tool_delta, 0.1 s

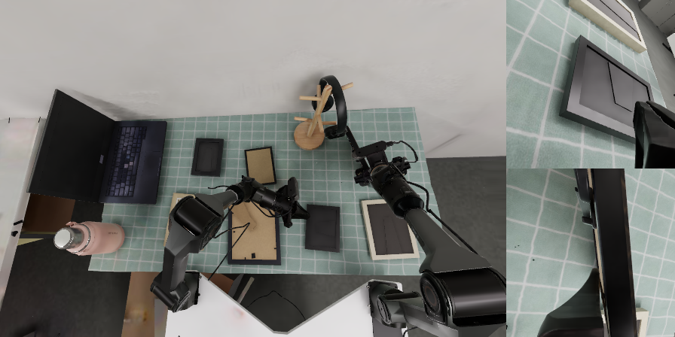R 320 763 204, 29 89 35, 91 -37 20, 77. L 98 832 71, 84 43 -34, -4 -57 -82, 0. Camera 893, -9 96 27, 100 9 0

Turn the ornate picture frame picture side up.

R510496503504505501499 L494504496499500498500
